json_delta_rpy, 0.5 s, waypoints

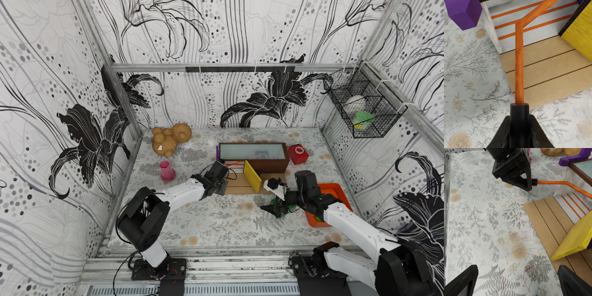R 225 -116 140, 30 77 -56, 93 -36 0, 88. L 323 79 83, 51 -20 -83, -34 -94 1, 17. Camera -146 69 908, 64 -1 -77, -2 -100 0

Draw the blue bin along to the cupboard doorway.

{"right": {"position": {"x": -0.3, "y": 0.2, "z": 0.1}, "rotation": {"roll": 0.1, "pitch": 0.0, "yaw": 0.1}, "grip": 1.00}, "left": {"position": {"x": -12.0, "y": 46.8, "z": -5.0}, "rotation": {"roll": 1.4, "pitch": -0.4, "yaw": 1.7}, "grip": 0.00}}
